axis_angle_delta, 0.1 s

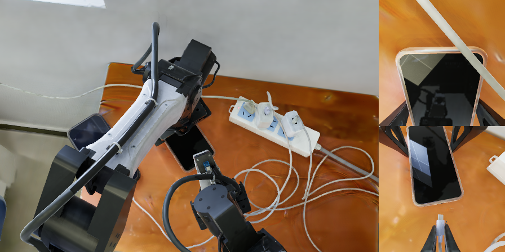R 295 13 27, 63 29 -72, 49 -87 7, 9. L 407 96 16, 5 4 -100, 64 -77 0, 79. Camera 165 35 846, 28 4 -96, 13 -99 0

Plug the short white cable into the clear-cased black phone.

right position: -0.7 -0.7 0.8; rotation: -0.65 -0.57 0.50 12.7; gripper: 0.0
left gripper: 3.8
